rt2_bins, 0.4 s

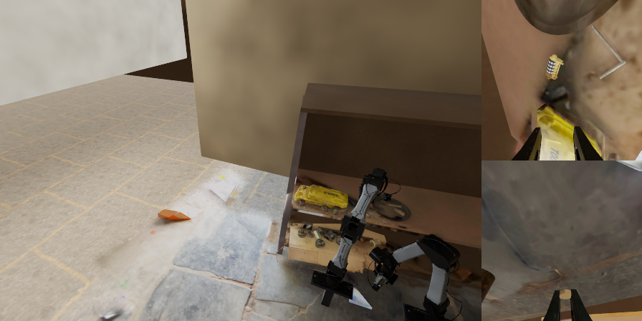R 187 -52 119, 21 -12 -97, 46 89 -1, 12. L 349 159 534, 56 8 -83, -82 -11 -56, 33. Camera -866 368 1417, 78 35 -53, 41 -91 0

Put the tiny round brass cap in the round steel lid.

0 141 140 213 171 133 49 255 93 150 131 66 132 199 164
